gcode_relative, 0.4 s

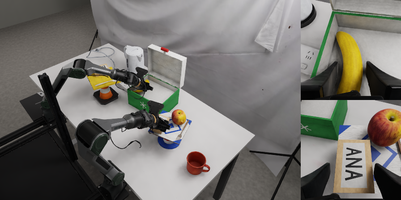R 322 -232 164, 62 23 -75, 35 -94 -1, 75. L 497 79 104, 63 23 -75, 32 -95 -1, 48. Camera -230 -798 1037, 49 55 -68, 75 -67 0

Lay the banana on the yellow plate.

T1 G91 G1 X-0.1 Y-0.5 Z1.4
T2 G91 G1 X-0.6 Y-1.5 Z-0.3 A-0.1 B0.0 C-0.1 S15.6
